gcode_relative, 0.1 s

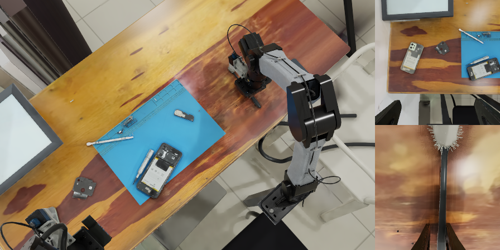R 327 -354 14, -2 5 -100, -11 -99 -5, 21. L 276 276 326, 48 2 -87, 2 -100 -1, 92. Camera 152 61 1090, 20 -17 -97, -65 -76 0

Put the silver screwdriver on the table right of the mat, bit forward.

T1 G91 G1 X0.8 Y0.1 Z13.0 A-0.4 B-2.0 C-0.1 S21.2
